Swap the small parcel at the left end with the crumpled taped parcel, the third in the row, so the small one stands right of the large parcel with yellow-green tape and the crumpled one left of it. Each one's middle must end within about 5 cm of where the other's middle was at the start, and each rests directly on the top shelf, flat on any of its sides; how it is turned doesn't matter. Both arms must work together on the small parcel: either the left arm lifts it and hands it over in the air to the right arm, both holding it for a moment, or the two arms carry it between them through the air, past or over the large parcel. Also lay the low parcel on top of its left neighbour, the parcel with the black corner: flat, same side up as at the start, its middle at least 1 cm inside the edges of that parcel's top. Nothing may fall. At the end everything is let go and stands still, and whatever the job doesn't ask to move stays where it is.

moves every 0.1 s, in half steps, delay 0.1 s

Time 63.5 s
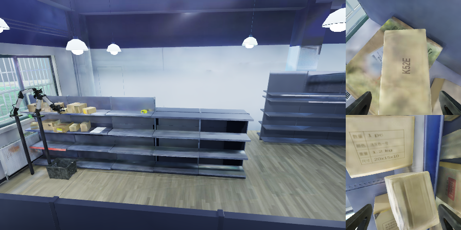C517 R000741999516539591491592462093 L000694999471577557588499547093

R466524489542488485500
R468514491534488486500
R474508492527490490500
R476508492521490493500
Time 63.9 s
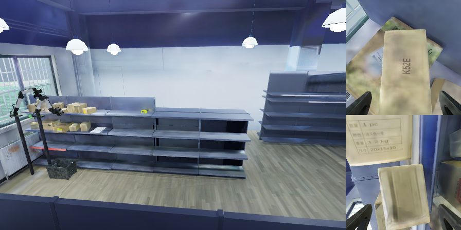C517 R000746999515521596496598479093 L000694999470577557588499547093

R472510492517492495500
R468518493516492499500
R466522491514492502500
R470522491512492502500
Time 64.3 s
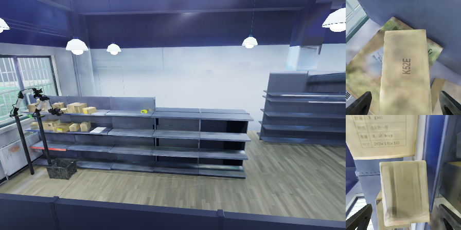C517 R000747999514516598499599484093 L000694999470577557588499547093

R470518491512492502500
R468520491511494504500
R468522491511494504500
R474518490509494505500
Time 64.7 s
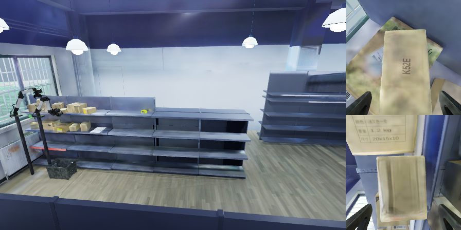C517 R000748999513514598501599486093 L000694999470577557588499547093

R480514491509494503500
R482512491507496505500
R484512490507496505500
R482514491507496507500
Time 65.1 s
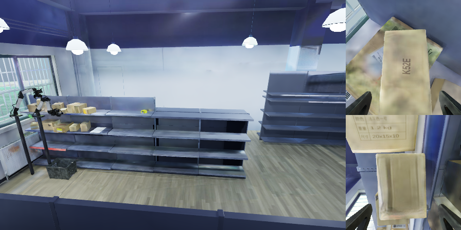C517 R000748999512512598502599487093 L000694999470577557588499547093

R483514493505496507500
R487508496
R494500499
hold
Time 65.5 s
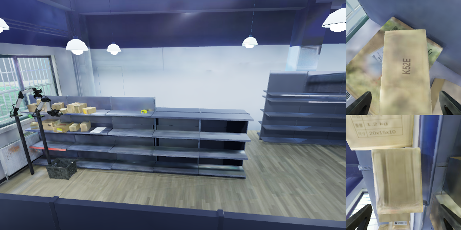C517 R000749999511510599499599490093 L000694999470577557588499547093

hold
hold
hold
hold
